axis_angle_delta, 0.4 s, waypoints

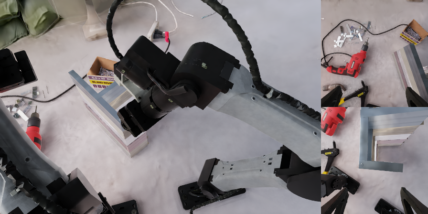R 159 8 271, 36 35 -87, 52 -85 -13, 81. L 254 265 362, 54 13 -83, 22 -98 -1, 93. Camera -123 31 712, 55 -15 -82, -26 -96 0

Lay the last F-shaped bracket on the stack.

right position: -0.6 -0.8 0.4; rotation: 0.74 -0.65 -0.20 5.3; gripper: 9.3
left position: 0.0 0.0 0.0
